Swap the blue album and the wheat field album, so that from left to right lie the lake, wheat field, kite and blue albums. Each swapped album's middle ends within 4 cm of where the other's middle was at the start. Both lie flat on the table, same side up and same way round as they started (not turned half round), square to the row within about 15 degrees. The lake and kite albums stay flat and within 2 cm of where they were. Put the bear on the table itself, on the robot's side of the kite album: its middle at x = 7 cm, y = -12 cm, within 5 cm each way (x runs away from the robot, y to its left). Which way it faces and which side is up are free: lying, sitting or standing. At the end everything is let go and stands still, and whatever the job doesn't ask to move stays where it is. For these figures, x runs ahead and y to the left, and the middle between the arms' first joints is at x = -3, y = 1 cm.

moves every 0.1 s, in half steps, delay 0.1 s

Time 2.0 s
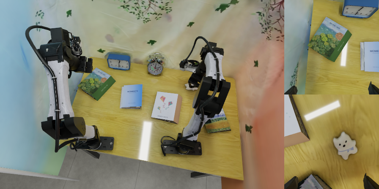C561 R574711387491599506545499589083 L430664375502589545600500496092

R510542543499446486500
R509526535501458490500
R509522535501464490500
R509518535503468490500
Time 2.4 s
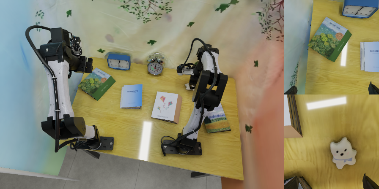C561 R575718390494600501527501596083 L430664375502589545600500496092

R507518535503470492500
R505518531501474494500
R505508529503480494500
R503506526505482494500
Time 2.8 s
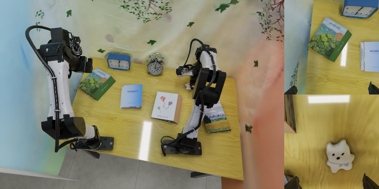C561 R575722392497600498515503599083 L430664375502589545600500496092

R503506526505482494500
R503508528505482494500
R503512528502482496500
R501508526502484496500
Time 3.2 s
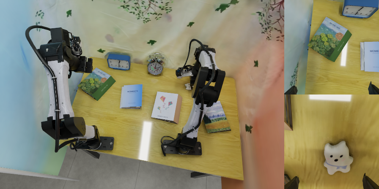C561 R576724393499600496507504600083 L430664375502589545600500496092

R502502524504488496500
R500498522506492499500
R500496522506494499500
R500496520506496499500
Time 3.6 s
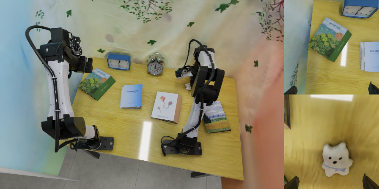C561 R576725394499600495504505600083 L430664375502589545600500496092

R500496520506496499500
R500496520506496499500
R498496516504496498500
R499498510
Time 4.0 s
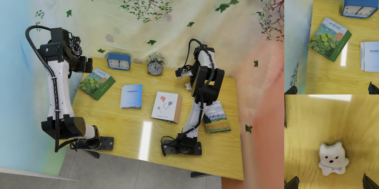C561 R576725396500600497503503600083 L430664375502590545600500496092

R499500506
hold
hold
hold
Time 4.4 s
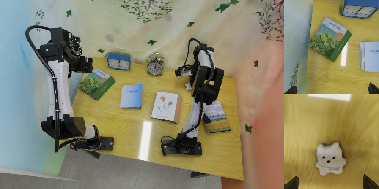C561 R576725396500600498502502600083 L430664375502590545600500496092

R498516498
R498536498
R493554487
R491570473490500503500
R489570469490500503500
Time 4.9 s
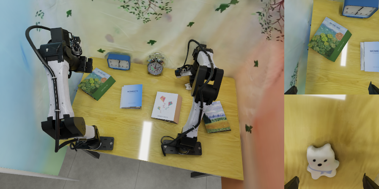C561 R576729399501600502502498600083 L430664375502590545600500496092

R491564471490500503500
R491544473492500503495
R492528477492500503495
R492516477494500501495
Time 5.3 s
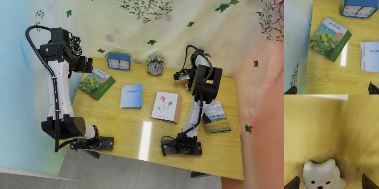C561 R576736398501600501501499600079 L430664375502590545600500496092

R494512479494502501495
R494512479494502501495
R494510479494502501495
R496508483494502501495
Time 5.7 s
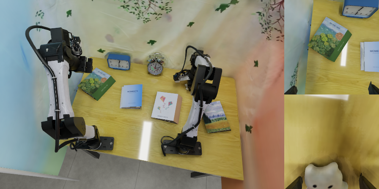C561 R576737397501600500501500600072 L430664375502590545600500496092

R497502492498502502495
R499502494498500502495
R499502494498502502495
R499502494498502500495
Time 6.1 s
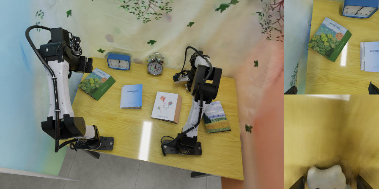C561 R575738396501600499501501600064 L430664375502590545600500496092

R499502494498500500495
R499502494498500500495
R499502494498500500495
R499502494498500502495
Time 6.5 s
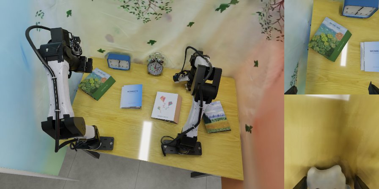C561 R575738396501600499502501600057 L430664375502590545600500496092

R499502494498500500495
R498500496498500500495
R500502496498500500495
R500502496498500500495
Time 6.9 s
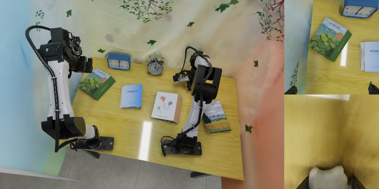C561 R575738396501600499502501600051 L430664375502590545600500496092

R500500496498500500495
R500502496498500500495
R500502496498500500495
R500502496498500500495
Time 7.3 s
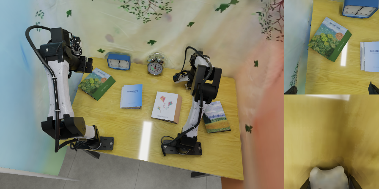C561 R575738396501600499502501600045 L430664375502590545600500496092

R500500498500500500495
R500502496500500500495
R500500496498500500507
hold
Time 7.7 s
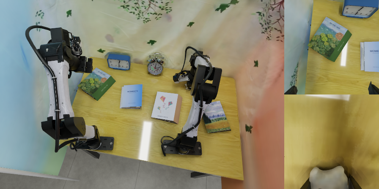C561 R575738396501600499502501600045 L430664375502590545600500496092

R500472498
R500442498
R503418508
R509398535516500498500
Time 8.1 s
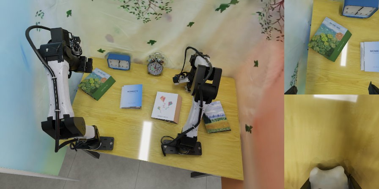C561 R574736390498599489502511599045 L430664375502590545600500496092

R510410543522500496500
R510430541522500496500
R507450535519500496500
R507458531516500498500
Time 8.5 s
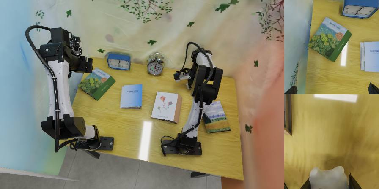C561 R574730392499600491502509600045 L430664375502590545600500496092

R507458531516500498500
R507458531516500498500
R506464525514500497500
R502474516510500499500
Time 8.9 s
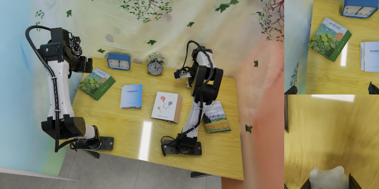C561 R575727394500600495502505600045 L430664375502590545600500496092

R501486508
R500498504
hold
hold
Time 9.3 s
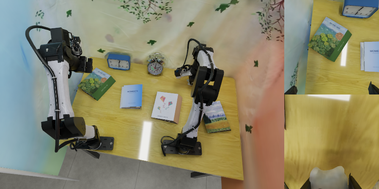C561 R575724396501600498502502600045 L430664375502590545600500496092

R482502476500504500500
R467502450
R467504450
R461506446498506502500
R458514438496510502500
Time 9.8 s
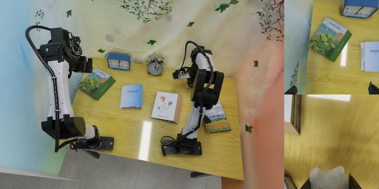C561 R571722390501600500503500600044 L430664375502590545600500496092

R448516420494510501500
R443514422498512502500
R444512420498512502500
R446514418496514502500
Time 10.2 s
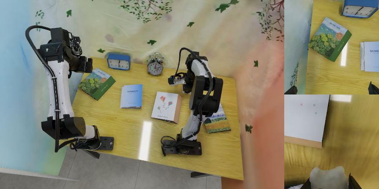C561 R563722378501600500507500600044 L430664375502590545600500496092

R464516442496510502500
R463518444496512502500
R458520436494512501500
R448518418494512501500
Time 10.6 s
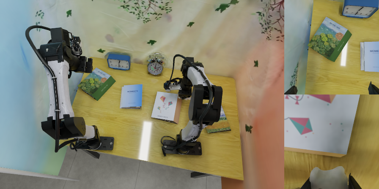C561 R556722368501600500511500599044 L430664375502590545600500496092

R464516442496510502500
R466516442496512502500
R460520434494512501500
R450520419494512501500
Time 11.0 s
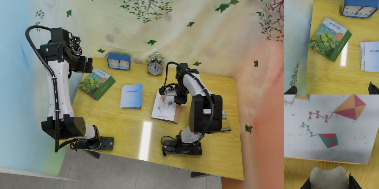C561 R551722361501600501513499599044 L430664375502590545600500496092

R466518440494512501500
R468518439492514501500
R463520426490514499500
R454520413492514499500
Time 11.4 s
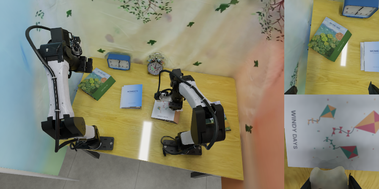C561 R544722353501600503516497599044 L430664375502590545600500496092

R470518435492514499500
R472518437490516499500
R467520426488516497500
R461520412490516497500
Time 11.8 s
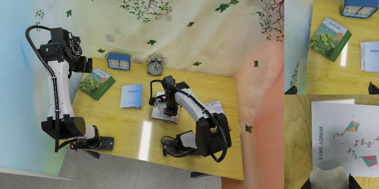C561 R536722342500600503519497598044 L430664375502590545600500496092

R476520437492516497500
R478528440492520497500
R475536431490518495500
R475536427490516495500
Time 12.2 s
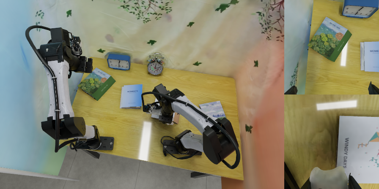C561 R529723332500600502521498598044 L430664375502590545600500496092

R487546450492518495500
R497554470492518495500
R504558476493514493500
R510550479491508493500
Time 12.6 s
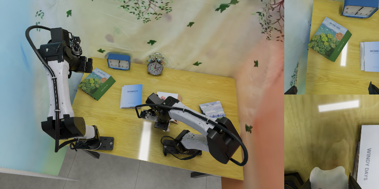C561 R526727328499600503526497596044 L430664375502590545600500496092

R512546481491504493500
R512542483491502493500
R514542483491502493500
R514540483491502493500
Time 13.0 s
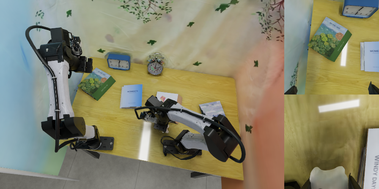C561 R526732327498600503528498596044 L430664375502590545600500496092

R514538483491502493500
R514538483491502491500
R514538481491500491500
R516532481493500493500
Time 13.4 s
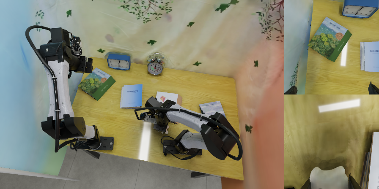C561 R526734327499600502529498596044 L430664375502590545600500496092

R516526481493500493500
R514522483493500493500
R512520485495500493500
R512520485495500493500
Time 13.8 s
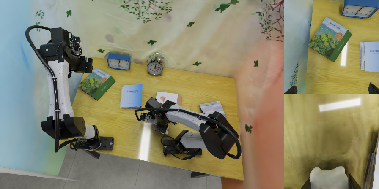C561 R526736327499600502529498596044 L430664375502590545600500496092

R512520485495500493500
R513516489495500493500
R509510493
R504504498
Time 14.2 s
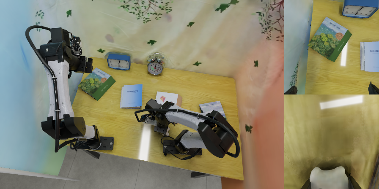C561 R527738325501600500529500596044 L430664375502590545600500496092

hold
hold
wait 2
R500498500500500500514
R500498500500500500510
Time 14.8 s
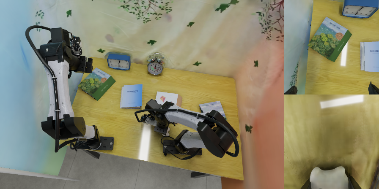C561 R527738325502600499529500596050 L430664375502590545600500496092

R500494500500500500521
R500488500500500500515
R500462500500500500508
R501436494
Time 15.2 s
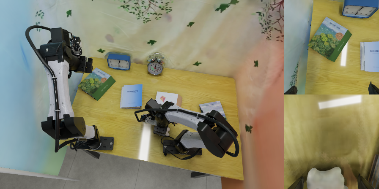C561 R527737326502600501529499596069 L430664375502590545600500496092

R505408509502506500500
R507394529510512499500
R521422556521522494495
R539456574527530487495
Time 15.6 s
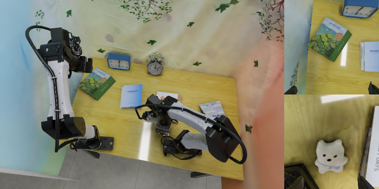C561 R530725325506600498532500595069 L430664375502590545600500496092

R559482570528534477495
R566486569529536473495
R566486563529536471495
R569488559531538471495
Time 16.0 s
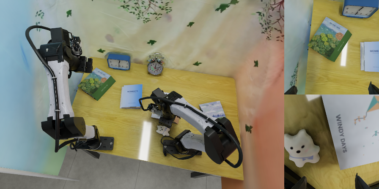C561 R538723334518598507546485587061 L430664375502590545600500496092

R569490549531538469495
R572492539529540469495
R578496528527540467495
R580496526527542467495
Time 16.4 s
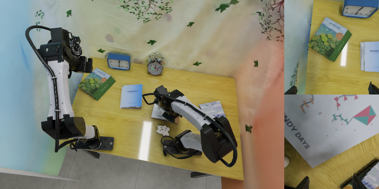C561 R549723341535592516559465572053 L430664375502590545600500496092

R580494524527542467495
R580494524527542467495
R578492520527540467495
R579492516528540465495
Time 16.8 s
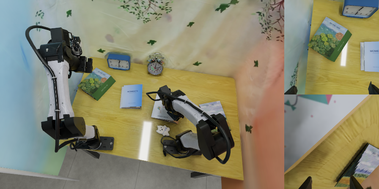C561 R558724344549585518566450556047 L430664375502590545600500496092

R580492508528540465495
R580490502528540465495
R579488492528540465495
R578486486530540465495
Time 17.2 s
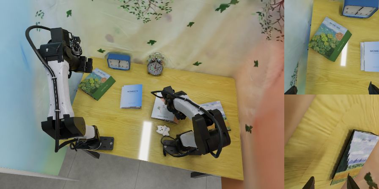C561 R569725345565574516566435537040 L430664375502590545600500496092

R572490481528538465495
R564492480525534468495
R554492485521528472495
R537500492516518479500
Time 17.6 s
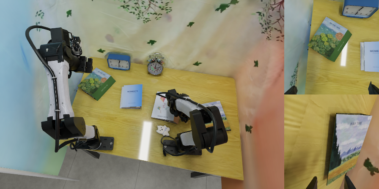C561 R578726342577563510561423517032 L430664375502590545600500496092

R522506498512510485500
R516508498507506489500
R512508497505504490500
R512506497503504492500
